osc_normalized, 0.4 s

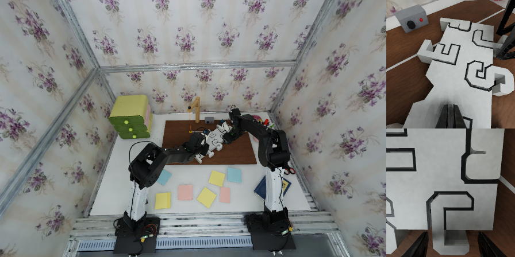R 464 -191 41, 20 16 -97, 63 -78 0, 58. L 426 -39 55, 65 -49 -59, -60 -80 0, 7. Camera -124 35 866, 64 0 -77, -2 -100 -2

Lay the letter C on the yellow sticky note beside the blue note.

[-0.001, -0.001, -0.006, 0.000, 0.000, 0.000, -0.20, -0.001, 0.001, 0.000, 0.000, 0.000, 0.000, 0.87]
